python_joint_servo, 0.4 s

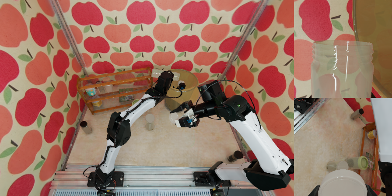R joints 34 76 100 -75 -35 -85, 185 -59 376, 12 77 -63, 70 39 60, 54. L joints -42 123 118 -5 -22 92, 524 -70 339, 93 -32 -15, -11 15 -98, 54. Camera -134 72 883, 65 0 -76, 0 -100 0
right.servo_j([0.593, 1.328, 1.750, -1.314, -0.619, -1.480])
right.gripper.move(0.054)
left.servo_j([-0.725, 2.152, 2.064, -0.089, -0.387, 1.609])
left.gripper.move(0.054)

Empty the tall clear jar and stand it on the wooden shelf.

right.gripper.move(0.039)
left.servo_j([-0.634, 1.825, 1.630, 0.103, -0.115, 1.315])
left.gripper.move(0.036)
